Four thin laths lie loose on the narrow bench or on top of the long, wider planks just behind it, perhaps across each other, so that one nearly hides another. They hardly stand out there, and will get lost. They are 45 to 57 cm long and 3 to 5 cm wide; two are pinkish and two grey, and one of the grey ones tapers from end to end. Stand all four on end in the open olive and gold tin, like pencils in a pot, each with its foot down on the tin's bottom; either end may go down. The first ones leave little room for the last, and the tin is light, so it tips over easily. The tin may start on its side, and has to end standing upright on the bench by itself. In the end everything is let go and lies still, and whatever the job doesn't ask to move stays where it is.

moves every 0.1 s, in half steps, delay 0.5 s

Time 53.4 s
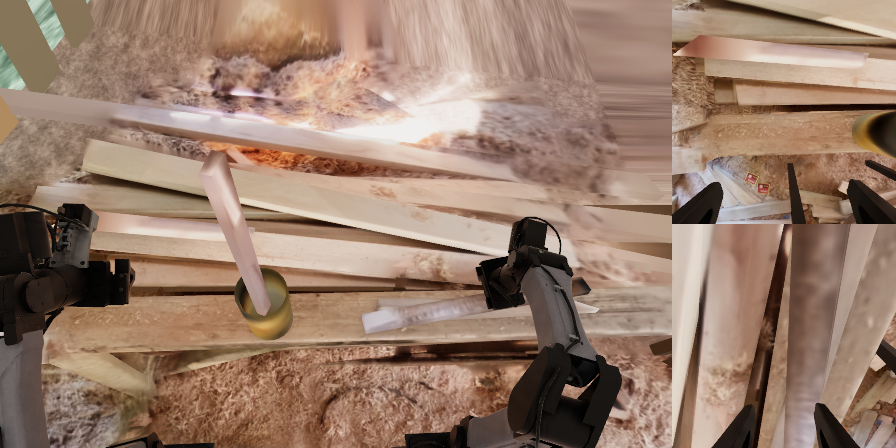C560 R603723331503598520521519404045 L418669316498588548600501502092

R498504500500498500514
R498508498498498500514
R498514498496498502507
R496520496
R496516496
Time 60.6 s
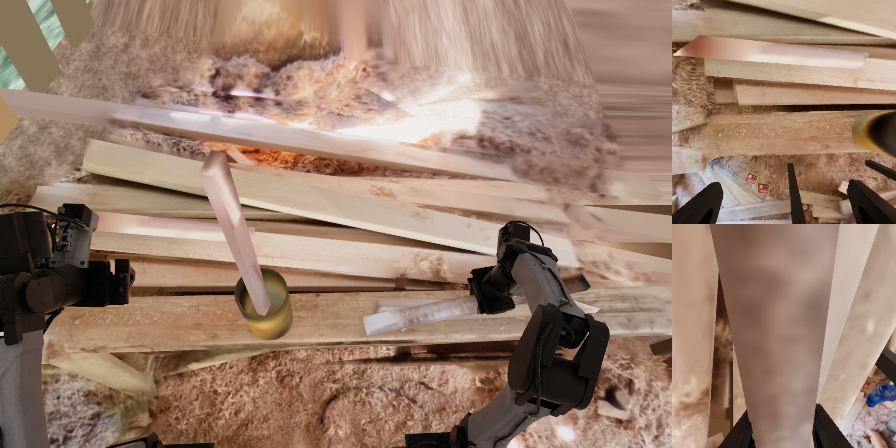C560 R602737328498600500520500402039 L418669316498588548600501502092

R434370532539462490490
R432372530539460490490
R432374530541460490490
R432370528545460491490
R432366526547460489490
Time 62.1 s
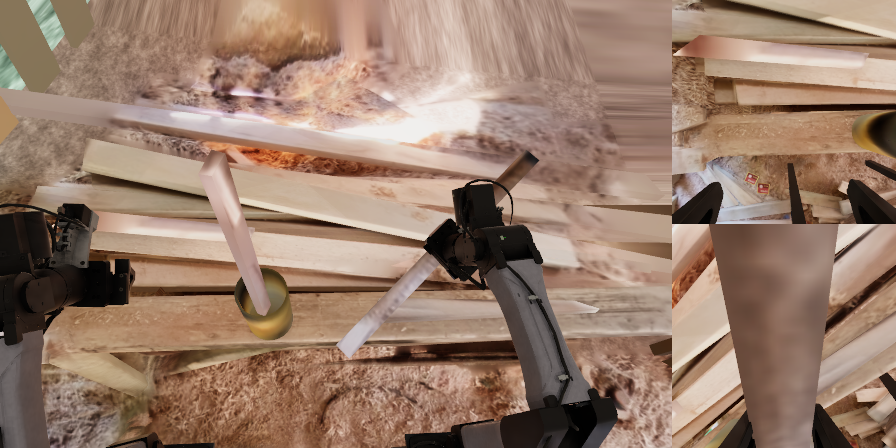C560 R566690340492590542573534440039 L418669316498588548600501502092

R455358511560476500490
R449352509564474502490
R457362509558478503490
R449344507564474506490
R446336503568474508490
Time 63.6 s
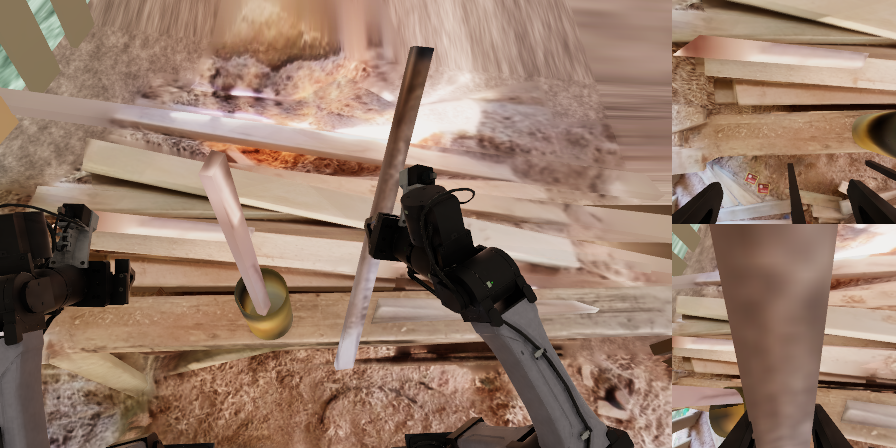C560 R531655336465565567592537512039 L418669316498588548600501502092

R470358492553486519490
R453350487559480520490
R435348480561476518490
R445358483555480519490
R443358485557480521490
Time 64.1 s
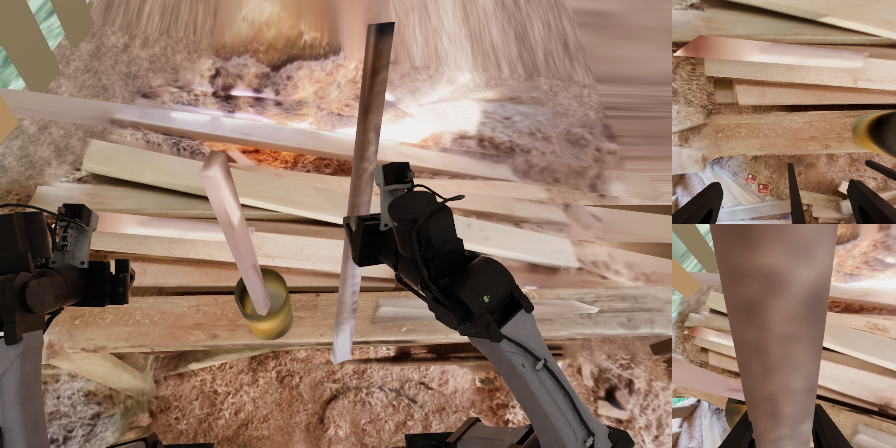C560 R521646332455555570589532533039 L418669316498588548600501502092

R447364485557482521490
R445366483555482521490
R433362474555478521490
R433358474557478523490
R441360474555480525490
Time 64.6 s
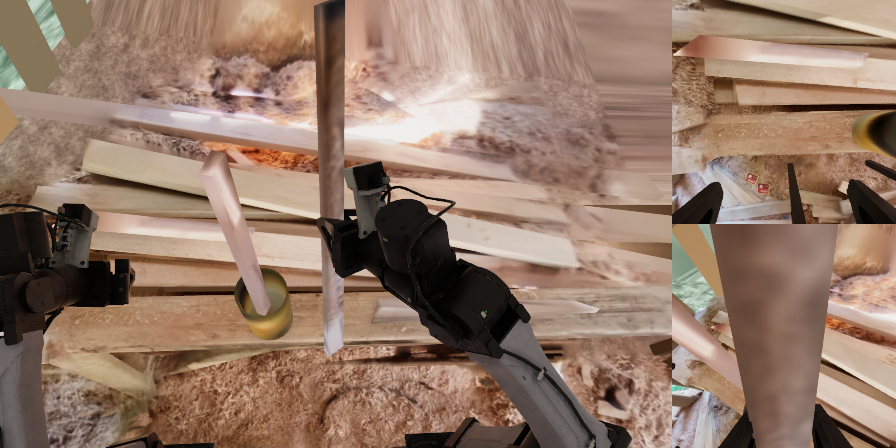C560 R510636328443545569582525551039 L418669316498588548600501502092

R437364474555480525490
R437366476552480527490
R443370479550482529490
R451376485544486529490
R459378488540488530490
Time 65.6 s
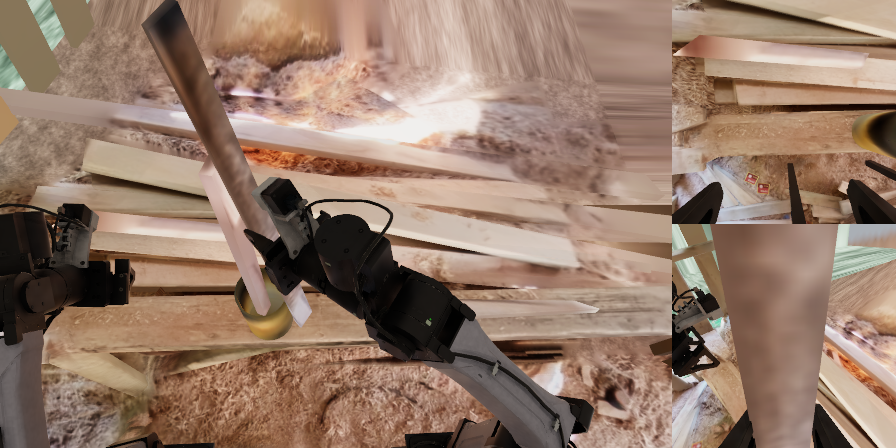C560 R484628320426530560564501577039 L418669316498588548600501502092

R486388493526494534490
R489390489526494534490
R491392489526496534490
R492390492524496533490
R494388492524496535490
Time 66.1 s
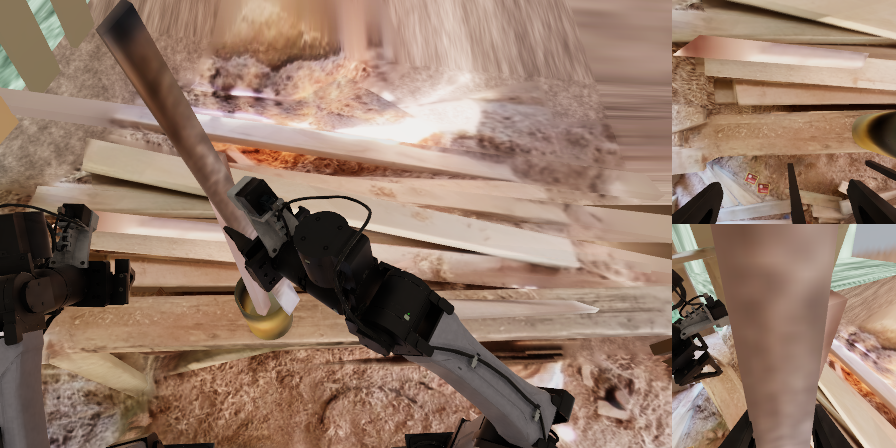C560 R478626321424527559561496579039 L418669316498588548600501502092

R501388490524496535490
R505392488524496533490
R505392488524496533490
R505392486522498533490
R505394488522498533490
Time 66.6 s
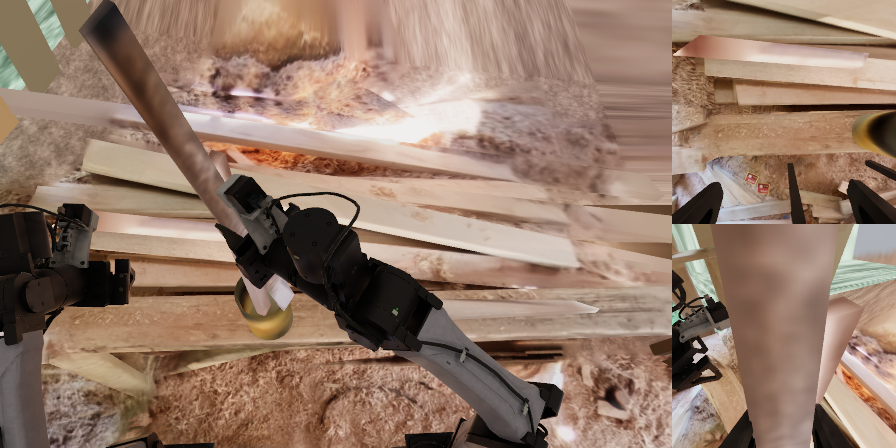C560 R475627322423527559560495580039 L418669316498588548600501502092

R507396488522498531490
R507406490520498529490
R509420490517498525490
R509434490513500521490
R511448491509500517490
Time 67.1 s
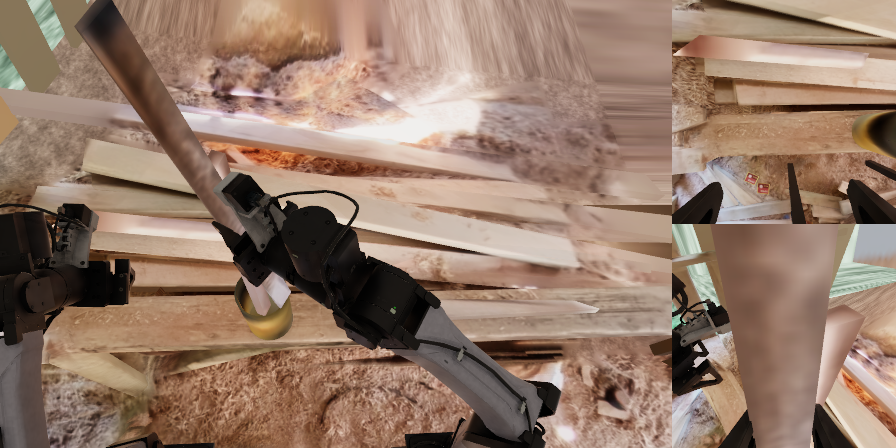C560 R474625322423525558559495580039 L418669316498588548600501502092

R512458493507500512490
R512472497504500508490
R506486498
R500504504
R498514506
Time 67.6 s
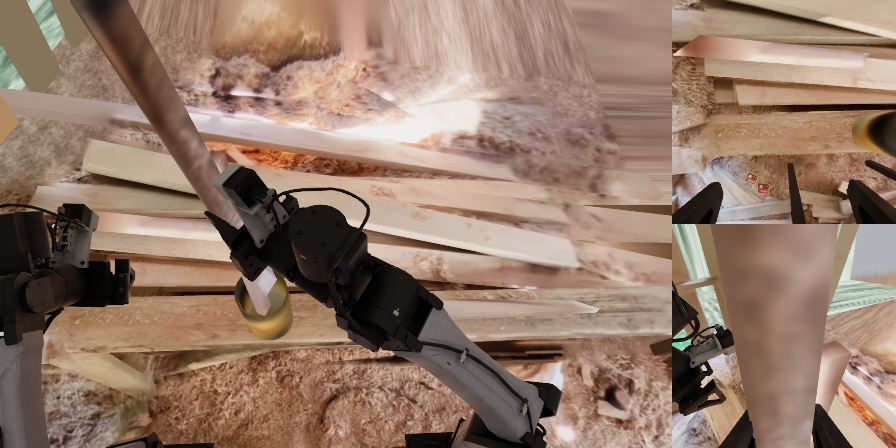C560 R473618321420514559559495581039 L418669316498588548600501502092

R496518506
R496518506
R496518504
R496518504
R496518504
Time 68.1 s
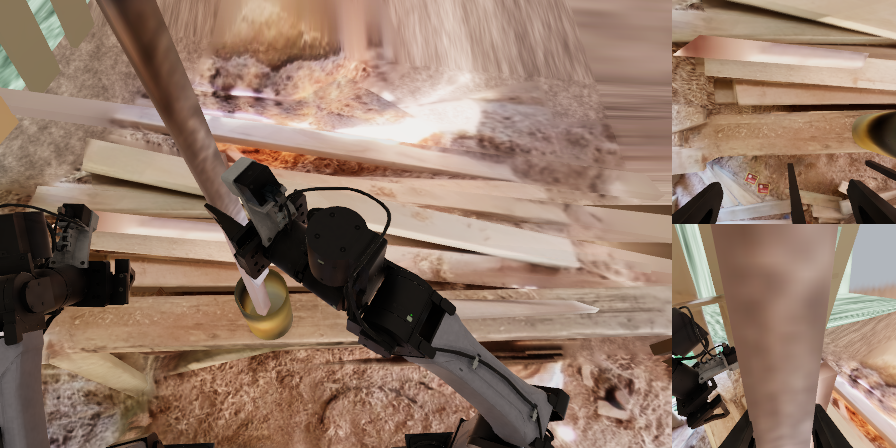C560 R475611320420507559559496581039 L418669316498588548600501502092

R496518504
R496518504
R498516506496504498490
R500516508496506500490
R505524510496510502490
R513526513496514506490
R519522511497516510490
R526504506501516516490
R526494502507512518490
R522494497509508519490
R518498497509506519490
R514502499509506519490
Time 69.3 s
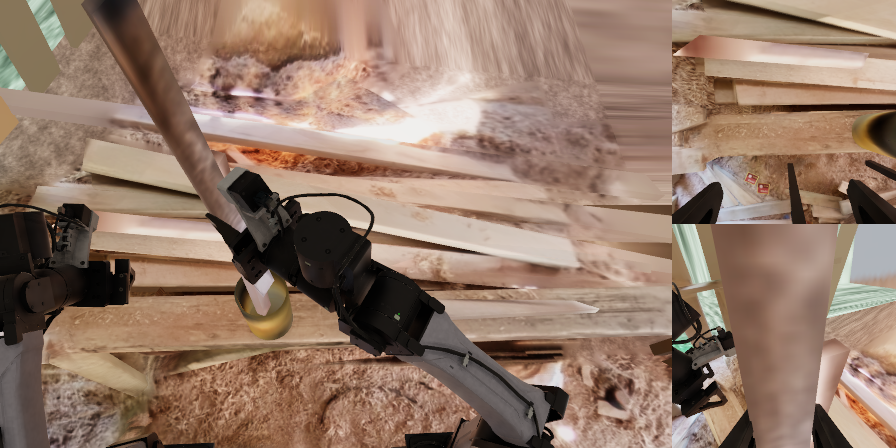C560 R474620321421514560560496580039 L418669316498588548600501502092

R512506503509506519490
R512510503509506521490
R514520505511504521490
R516528507511504523490
R514504507511504523490
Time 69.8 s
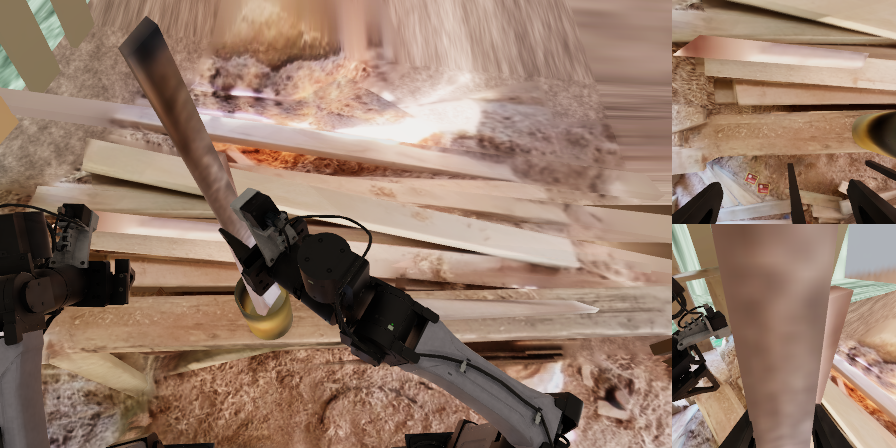C560 R476631321423515562562497578039 L418669316498588548600501502092

R510502509513504523490
R511504511513504523490
R513514511511504521490
R513528515509504517490
R513530515507504514490
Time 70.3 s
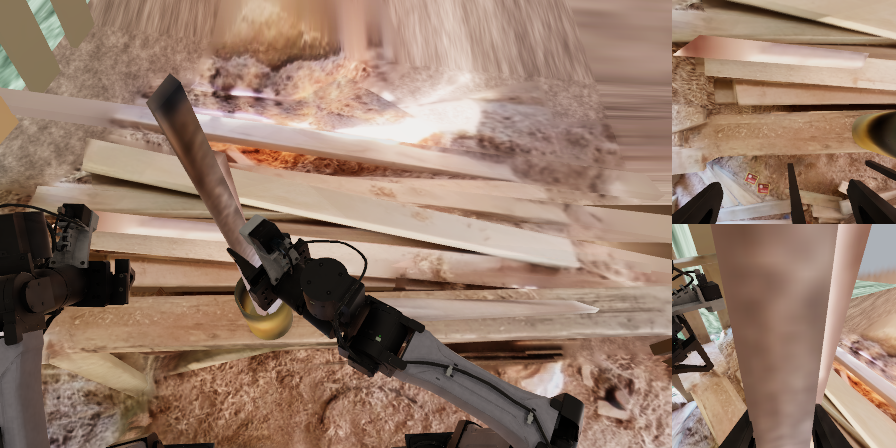C560 R476646321423514562562498578039 L418669316498588548600501502092

R511534515507504512490
R507514512507502512490
R505512512505502510490
R503514514505502510490
R503528514504502506490
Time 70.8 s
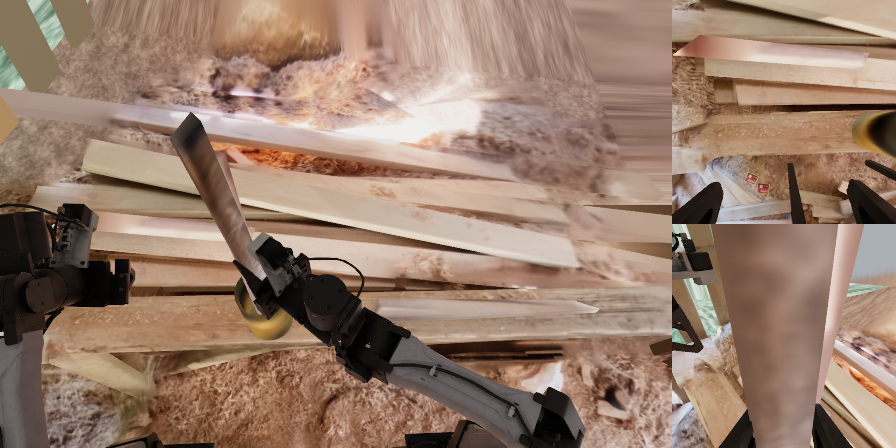C560 R477658322423511563563498578039 L418669316498588548600501502092

R501536514
R499532516
R497528516
R497528516
R497526516500504502490
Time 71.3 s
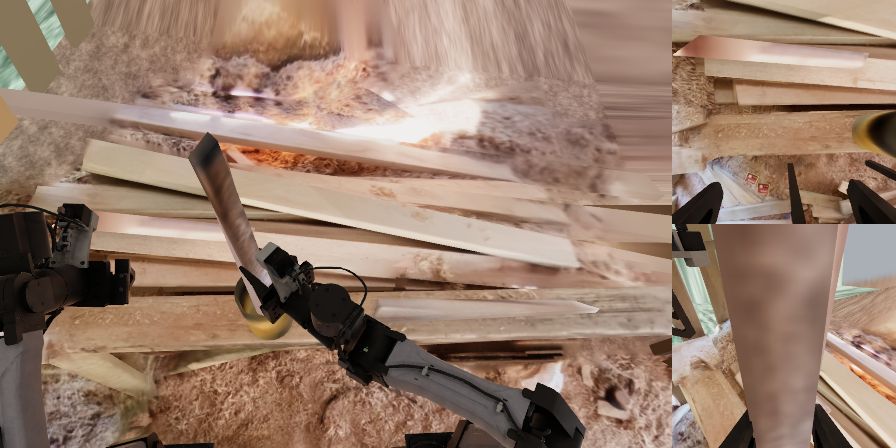C560 R478665322423509563563498578039 L418669316498588548600501502092

R497526516
R499524516
R499526514
R501526516
R499520516
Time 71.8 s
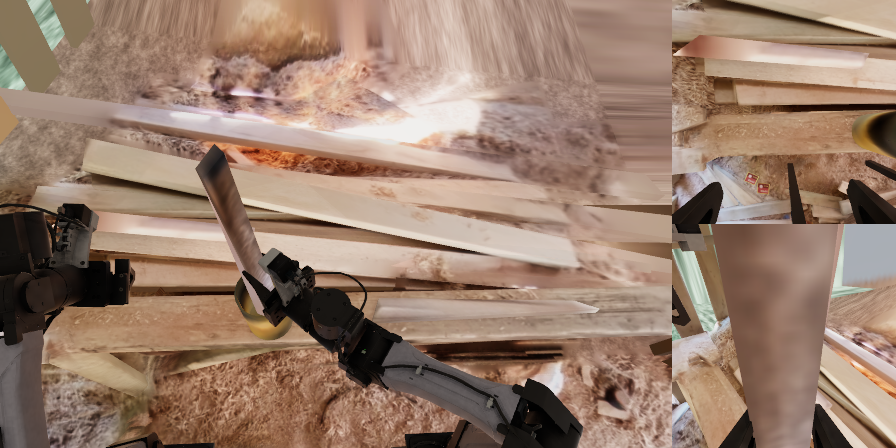C560 R478670322423509563563499578039 L418669316498588548600501502092

R499516514
R501512514
R501512514
R501514514
R501514512
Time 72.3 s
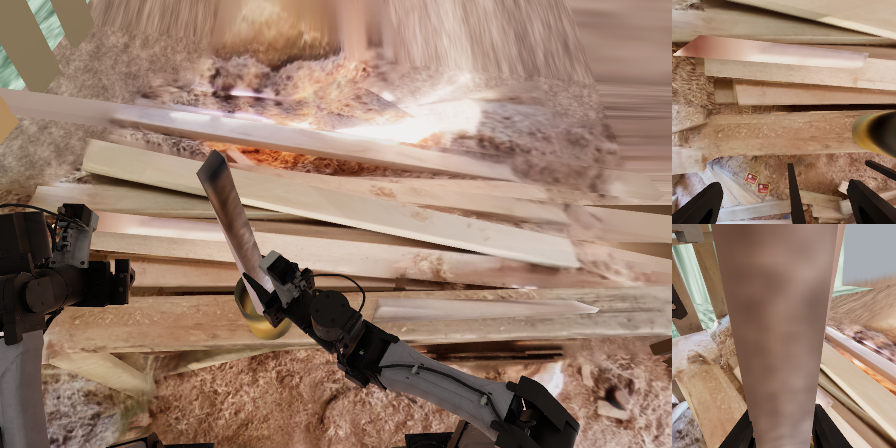C560 R478673322423509563563499578039 L418669316498588548600501502092

R502508508
R502502504
hold
hold
hold
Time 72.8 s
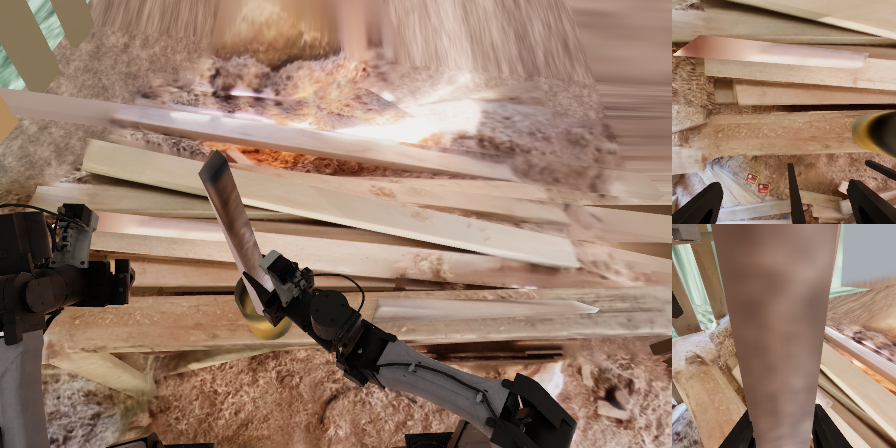C560 R478674323423508563564499577039 L418669316498588548600501502092

R500502500500500500514 L498502504500498500467
R500502500500500500512 L498502506500496498467
R500502500500500498511 L493508516498490496483
R500512500 L490512525498482492500
R502518498496500494500 L484518541499472488500
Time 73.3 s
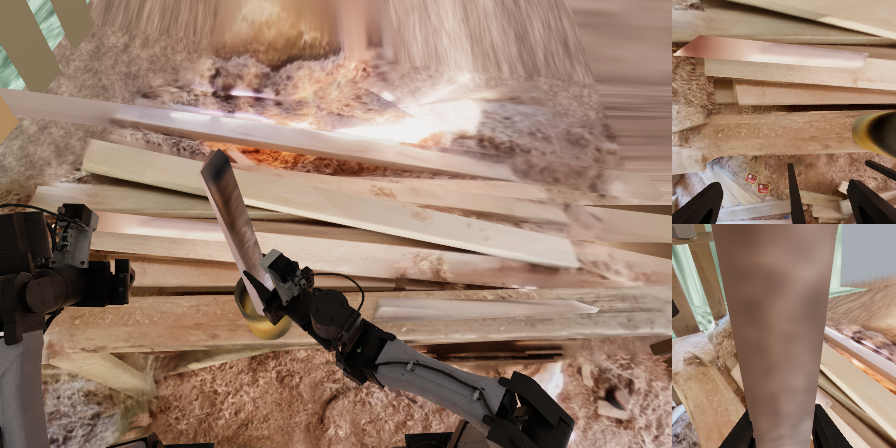C560 R478674324423508564564499577039 L418669316498588548600501502092

R504518496496500494500 L479520555501466486500
R515516487496498494500 L474522567503458482500
R523516477496498494500 L472524572503452482500
R542506462496498494500 L471526576503446480500
R557486449 L471526576505444482500
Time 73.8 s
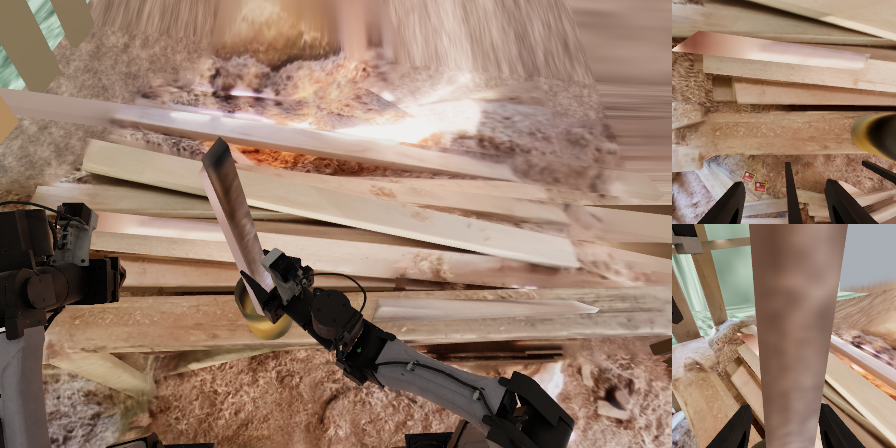C560 R478672324423505564564500577050 L418670317498588547600499506060

R567480446500498496500 L471522578507442482500
R571490448499498490500 L471520578509442483500
R572518464495496478500 L475522579509442483500
R572540476494494468500 L479526579509444483500
R570564496491494457500 L481528577507444482500
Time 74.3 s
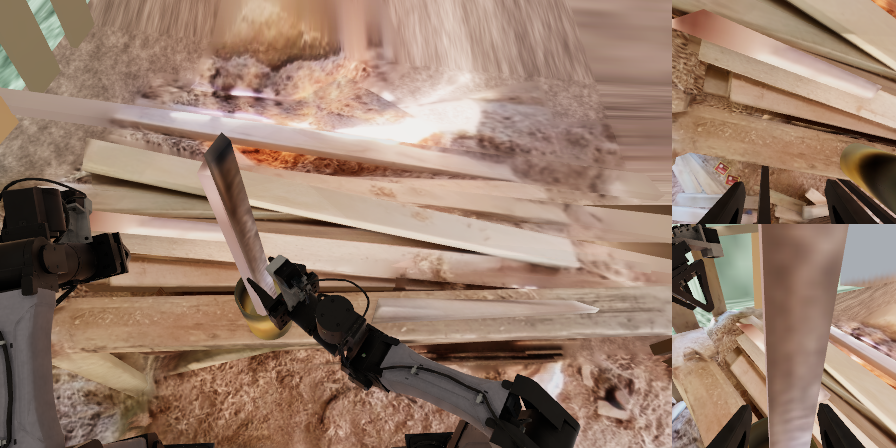C560 R482676322423508564564499577050 L414677328498591542595488530060

R566580504489490449500 L481530575507444484500
R544570499491488457500 L485516557509458490500
R544572497489486455500 L487518553509460490500
R546570495489482455500 L487518553509458490500
R548558497490484459500 L487522551507462490500
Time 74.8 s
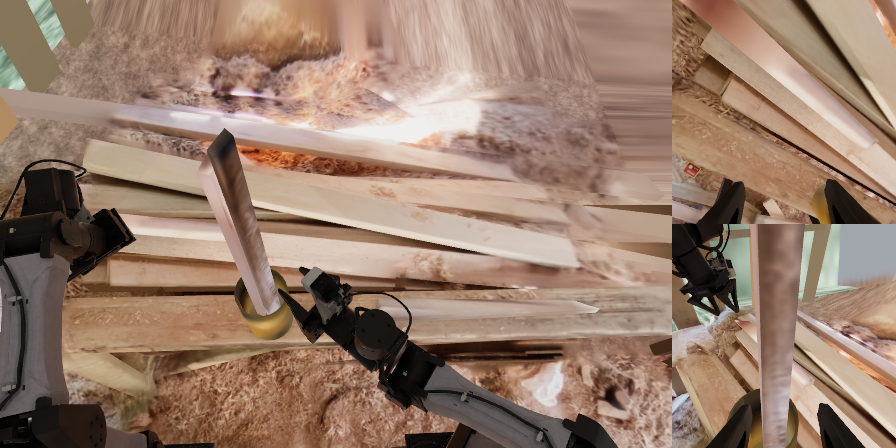C560 R496673317425511565565497576050 L410685340496591541578477559060

R552550495492484461500 L487528553505462490500
R553546493492482461500 L487528551505460490500
R552538495494482466500 L487524551506462492500
R556534493492482465500 L489528549506462492500
R559534491492480463500 L487530549504460492500
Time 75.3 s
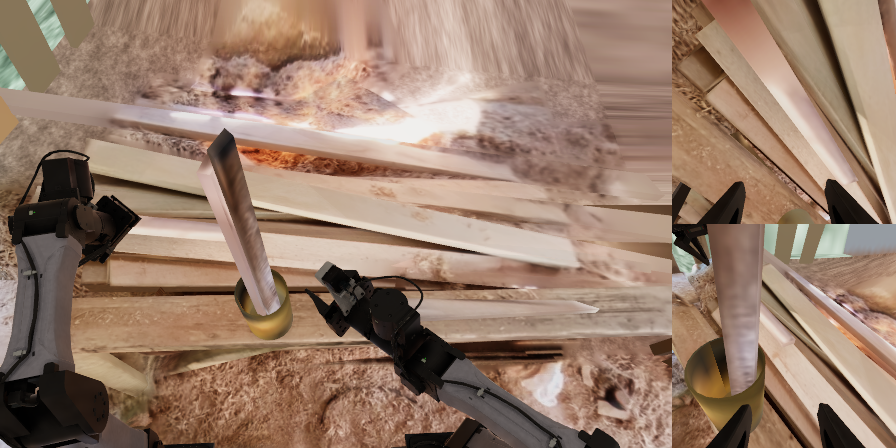C560 R507686322430534562562487577050 L409691349495591540558470576060

R557534491490480465500 L487530549504462492500
R561540490488480463500 L487528547504464492500
R563546486486478463500 L488528541504466492500
R567552486484478463500 L488526539504466494500
R569552484482478463500 L488522535504470496500
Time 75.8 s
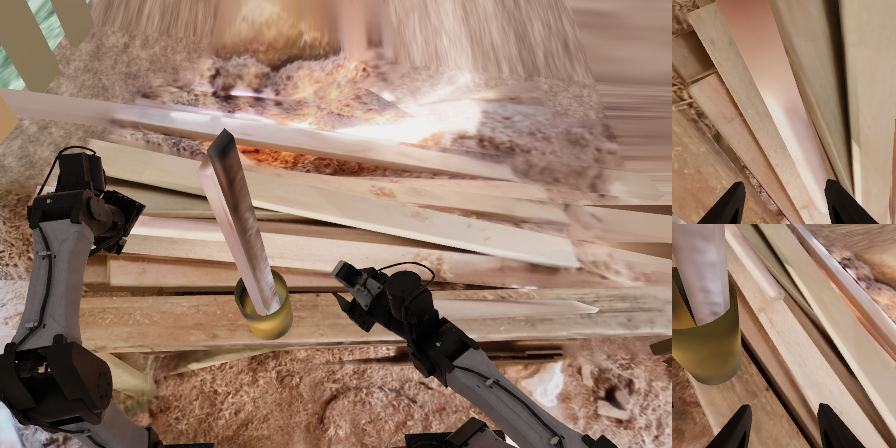C560 R519697325437552558556479580050 L407699356494592539539467586060

R571548482482478465500 L490520531504474496500
R571546480482476465500 L490518529504476498500
R545532477485478475500 L490512525504482500500
R546530475483478475500 L491508521502486502500
R553530477483476475500 L491506519502490502500
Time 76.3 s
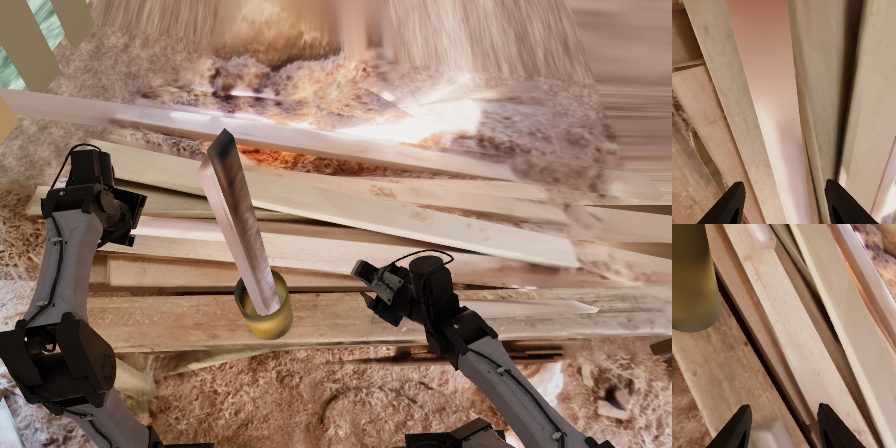C560 R534705328447567552548473583050 L406705361493592538519464591060

R571534482482478471500 L491506517502490504500
R551528479483480479500 L493508514502492504500
R550526473481478477500 L493508512500494504500
R558526475481478475500 L493510512500494504500
R575528480480478471500 L493510510500496504500
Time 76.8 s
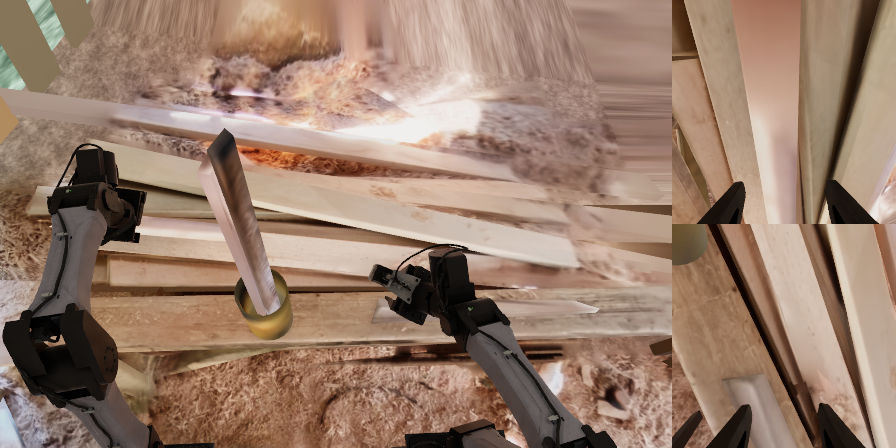C560 R547712329458579545538470588050 L405708364493592538509463592060

R557524477481482477500 L493510510500496504500
R558524473479480475500 L496508508
R564524472479478475500 L498502506
R582528475478478471500 L498498504
R560522472479482477500 L498496504
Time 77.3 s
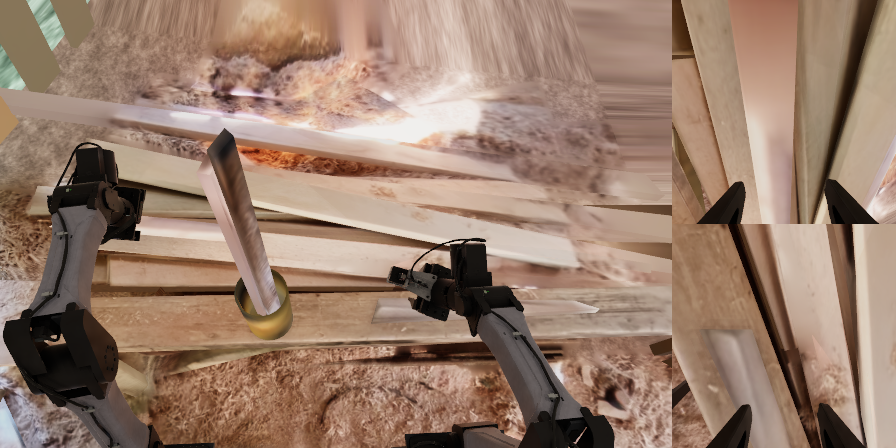C560 R561717331468587538528470591050 L405708365492592539507462592060

R556520469477480477500
R562518470475478474500
R580522473472478472500
R582524471472478472500
R568522466471478474500
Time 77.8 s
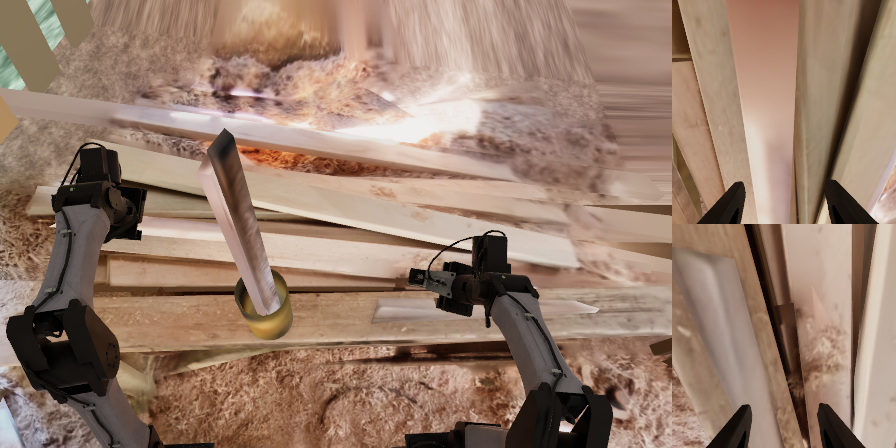C560 R575722333480592533519471594050 L405709366490592538506462592060

R554516463473480478500
R540512464475482484500
R532510466475484488500
R526508465477486491500
R520508465476488493500
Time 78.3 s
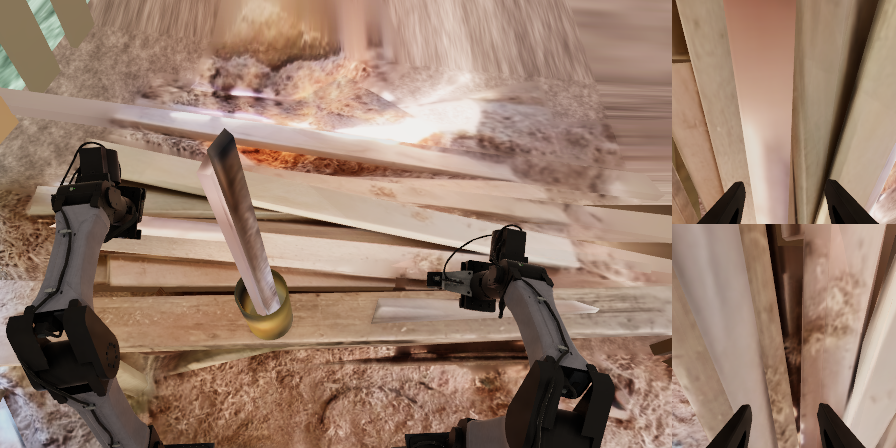C560 R590726334493596526508475597050 L404709366490592538506462592060

R514506465478490495500
R512506467478490495500
R508506466478492497500
R510506467478492497500
R510506467478492497500
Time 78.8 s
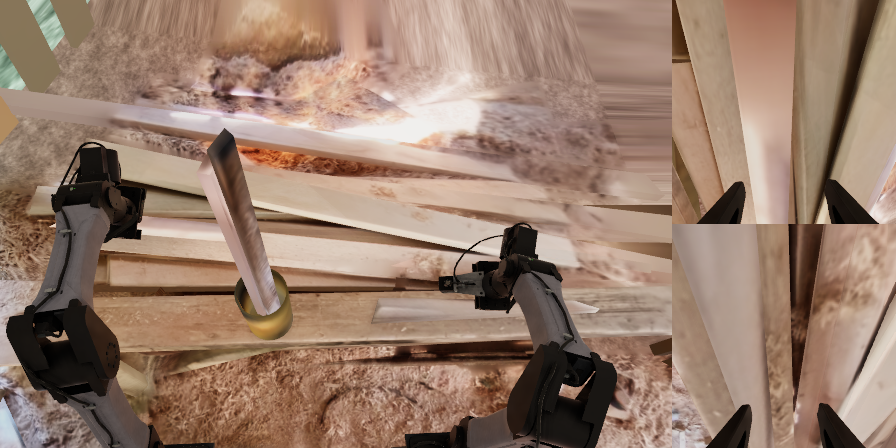C560 R599728334502598521500479598050 L404709366490592538506462592060

R504504466478492499500
R498504466480494501500
R494502466480494503500
R494504466480494503500
R492504465482494503500
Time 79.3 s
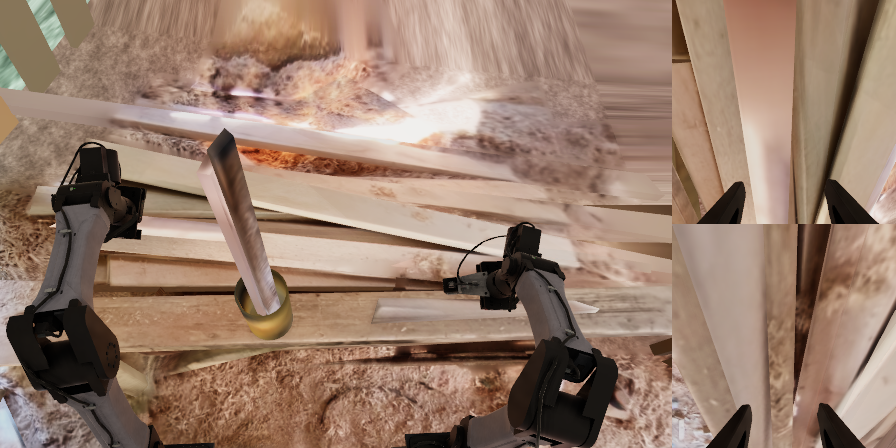C560 R602729334506598519497481598050 L404709366490592538506462592060

R492504465482496503500
R492504465482496503500
R494504470484498503500
R493504476488498503500
R495504482492500504500
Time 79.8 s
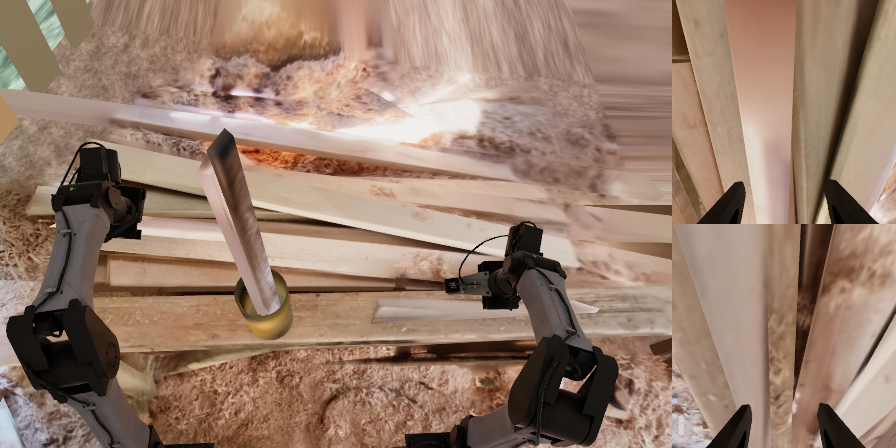C560 R603729334507598518496482598050 L404709366490592538506462592060

R497502488
R498500494
hold
hold
hold
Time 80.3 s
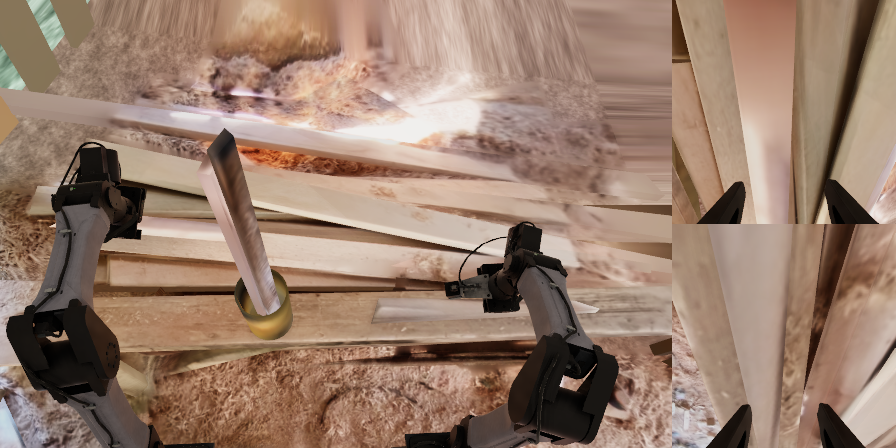C560 R603729331506599512494488599050 L404709366490592538506462592060

hold
L500504500496500500500
L500508500
L500514500490500499500
L500522494486498499500
L500518492488498499500
L501520486488498499500
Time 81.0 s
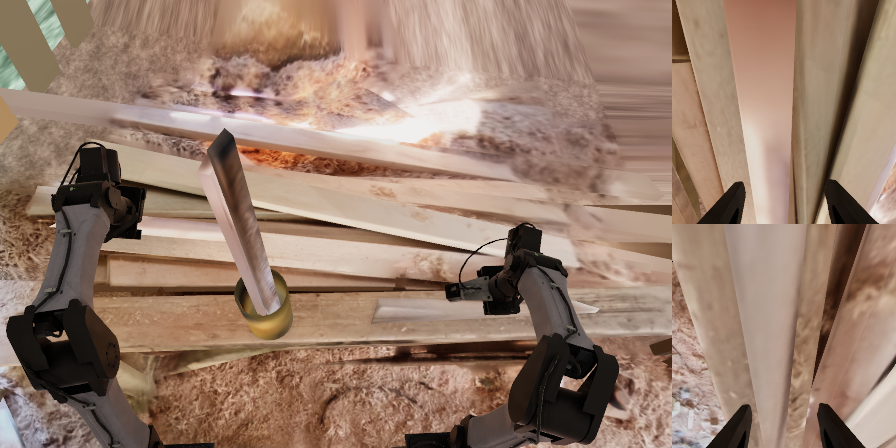C560 R603729329505599510494490599050 L404709366490592539506462592060

L501516484486498499500
L501512488488498501500
L501512488490498501500
L501510482492498502500
L501508484492498502500
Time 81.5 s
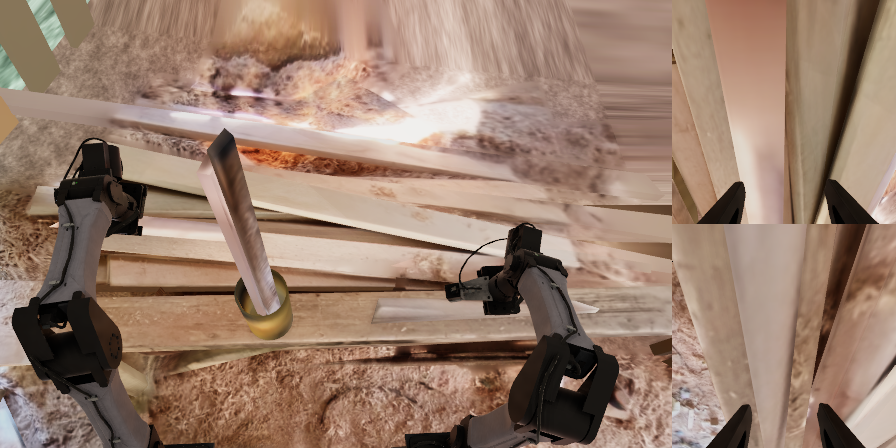C560 R603729329505599510494490599050 L404710368490593537506464593060

L501508484492498502500
L501508484494498502500
L501506488
L501506490
L501506490
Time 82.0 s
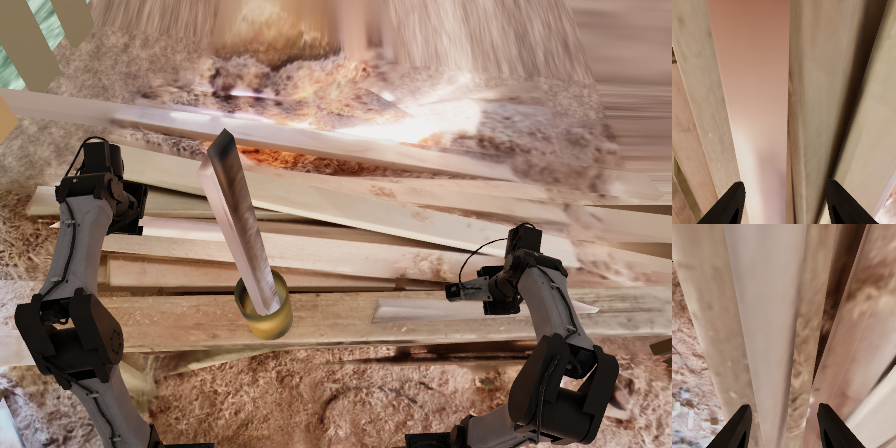C560 R603729329505599510494490599050 L404711369491593535506466594060

L502504492
L500504494
L502500496
hold
L500496498
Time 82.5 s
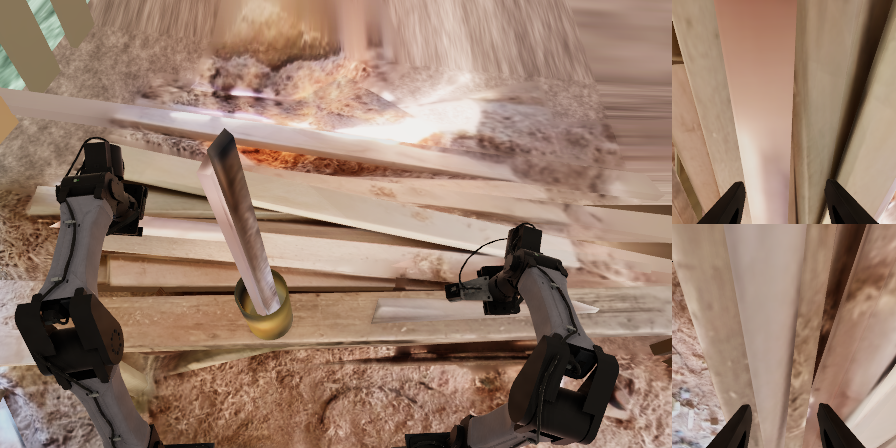C560 R603729329505599510494490599050 L404712368490594533505467594060

L500492500
L500492500
L500492500
L500492500
L500492500
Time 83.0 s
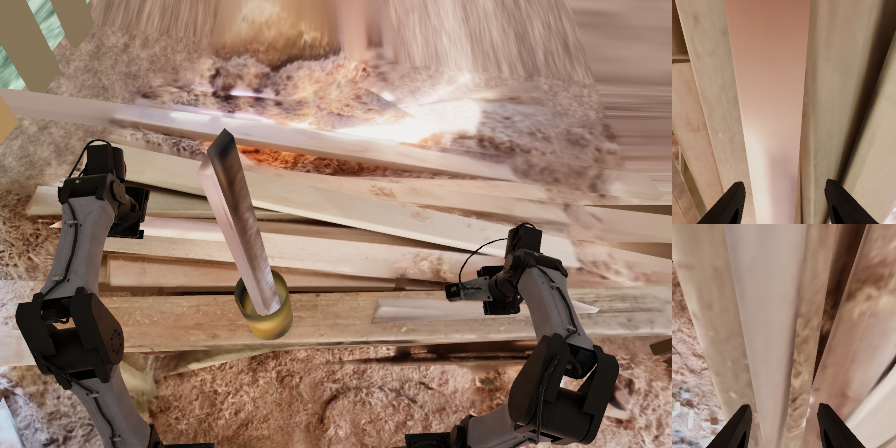C560 R603729329505599510494490599050 L404713367490594531505469595060

L500492500
L500498500500502500500
L500506502498502500500
L500520502494502498500
L498532504492500498500
L498540504490500497500
L498538506492502498500
L498546508490502497500
L498550508490502497500
L498554508488500497500
L497554510488500497500
L495550510490500497500
L495544510492500498500
L495538512494500498500
L495534512
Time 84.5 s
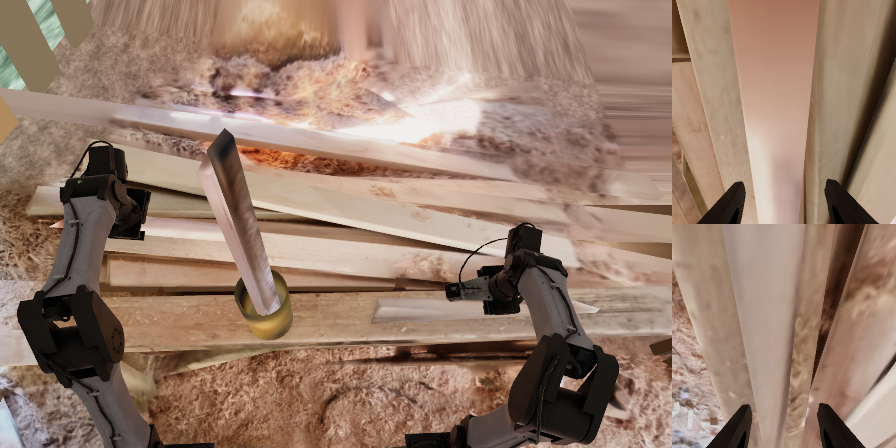C560 R603729330506599510494490599050 L404715367490595529505471596060

L495534512494500498500
L495532512
L495528512
L495526512
L495524512
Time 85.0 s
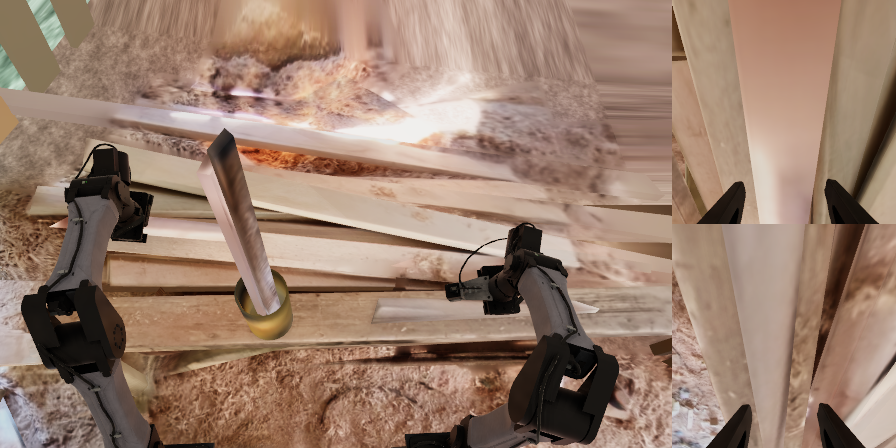C560 R603729330506599510494490599050 L404719366491596527505474596060

L498522508
L500514504
L500502502
L500498502
hold
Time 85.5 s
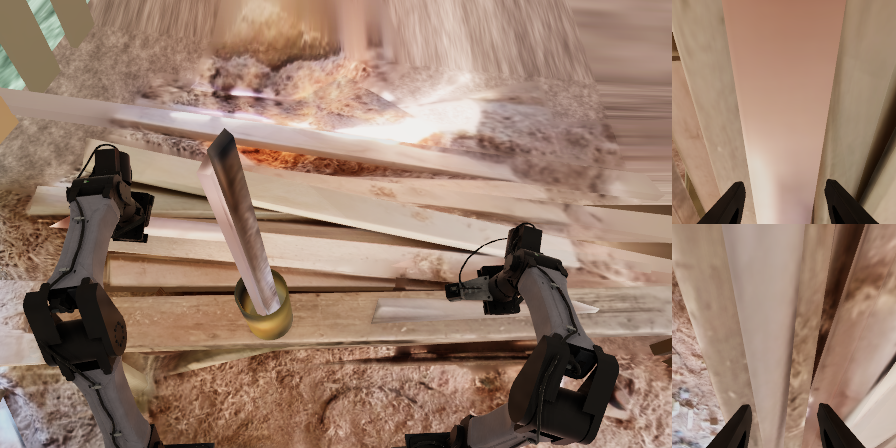C560 R603729330506599510494490599050 L404721367491596526505475597060

hold
hold
L502500500500502500460
L502500500500502500460
L502500500500502500460
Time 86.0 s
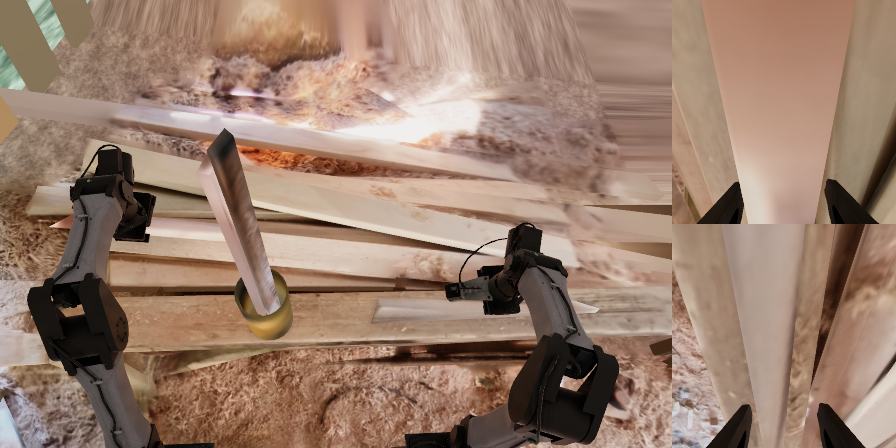C560 R603729330506599510494490599050 L404723368491597524505476597060

L502500502502502500460
L502498504502502500460
L500494502
L500490500
L500474498
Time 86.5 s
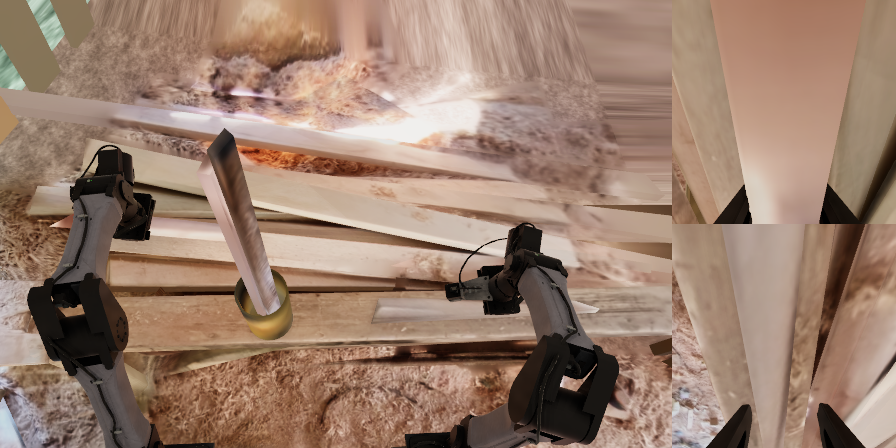C560 R603729330506599510494490599050 L404723368491597524505477597045

L502458498
L494430496506504502490
L487412491510508503490
L473390478516512507490
L462366470521516509490
L450336459533522514490
L464354470533518512490
